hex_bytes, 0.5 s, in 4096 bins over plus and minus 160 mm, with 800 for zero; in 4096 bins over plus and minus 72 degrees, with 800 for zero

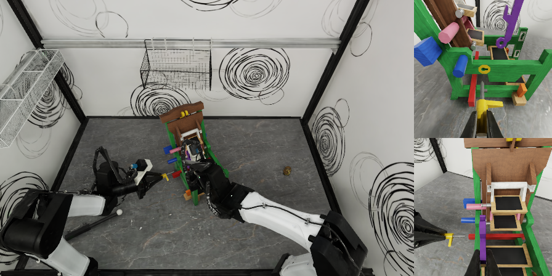R -42 674 444, -44 40 80, 88 0 47, 5. L -174 782 457, 84 27 47, 48 0 -88, 13. Camera 897, 1 77 64, 100 -1 0

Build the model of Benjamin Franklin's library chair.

7CB7FC87B800800800FFF7FD7F87FC800800800FFF
